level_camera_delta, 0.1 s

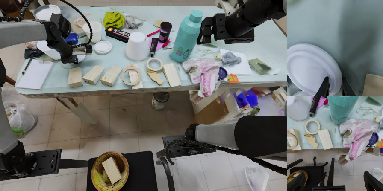R 238 282 345, -5 90 43, 99 0 10, 93. L -332 564 490, 0 96 28, 28 27 -92, 22. Camera 580, 5 89 46, 100 -6 0

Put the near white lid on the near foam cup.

L499515495498499500493
